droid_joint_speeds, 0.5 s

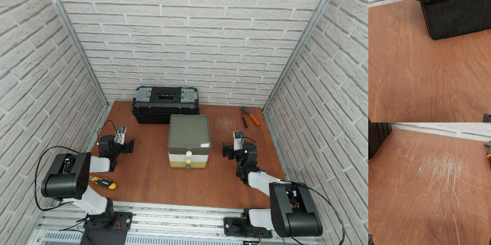R joints 5 77 21 32 -3 -6, 368 -273 114, 91 11 -40, 15 -99 7, 92. L joints 7 91 25 39 8 14, 391 325 76, 89 -3 -46, -12 -98 -15, 92. Camera -123 -25 859, 64 2 -77, 4 -100 1

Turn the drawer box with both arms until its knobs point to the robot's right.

[-0.09, -0.48, 0.06, -0.72, -0.61, -0.32, 0.00, -0.07, 0.20, 0.74, -0.95, 0.76, 0.97, 0.00]
